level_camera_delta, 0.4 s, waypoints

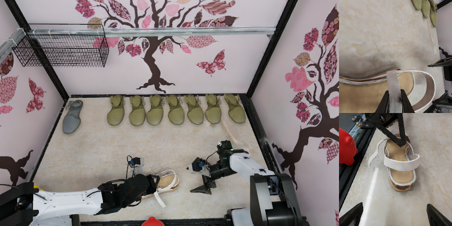R 96 802 305, -84 54 -9, -10 1 100, 94. L -53 797 304, 54 60 59, 75 -66 0, 17. Camera 884, 0 77 64, 100 -1 0

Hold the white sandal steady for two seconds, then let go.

R500500500500500500501 L507499494497501499483
